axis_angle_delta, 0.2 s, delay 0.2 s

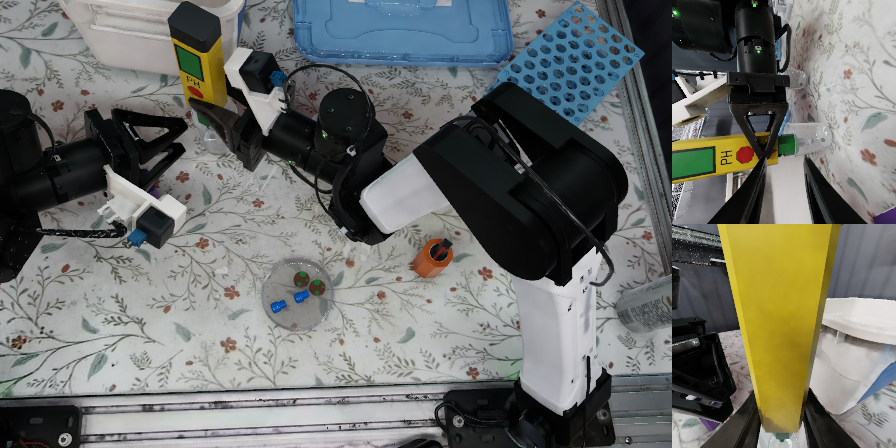R 373 73 114, 50 87 -1, 87 -50 1, 35. L 322 110 98, 50 -82 -28, -22 19 -96, 37. Camera -1 3 694, 34 -12 -93, -4 -99 11

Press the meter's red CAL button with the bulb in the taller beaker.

right position: -0.2 -0.5 -1.6; rotation: -0.14 0.98 -0.16 1.5; gripper: 0.0
left position: 1.2 -1.2 0.5; rotation: -0.25 -0.92 -0.30 1.6; gripper: 3.6
